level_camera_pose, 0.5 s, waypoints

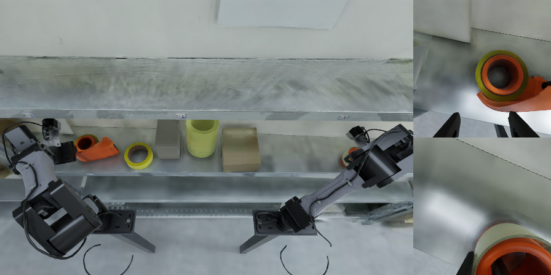R 573 827 400, -19 91 36, 92 4 38, 20. L -475 758 387, -12 81 58, 98 1 18, 55. Camera 869, 2 86 51, 100 -2 0
R643707350481591536592504538020 L381690347488581558598501518055

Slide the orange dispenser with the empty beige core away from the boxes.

R644709351483593533592503539000 L376697361486584553598502522056
